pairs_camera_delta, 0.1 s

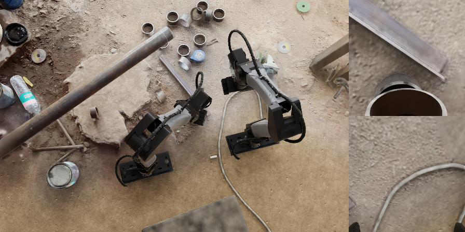R 256 -115 1418, -2 19 98, 98 -18 5, 87. L 90 -1 1448, 20 5 98, 94 26 -20, 58. Camera 1445, 0 -28 -96

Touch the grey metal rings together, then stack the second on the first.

R: position x=+0 y=+0 z=+0 grip=+1 | L: position x=-5 y=+7 z=+5 rotation rx=-0.8 ry=-0.8 rz=+0.0 grip=-41
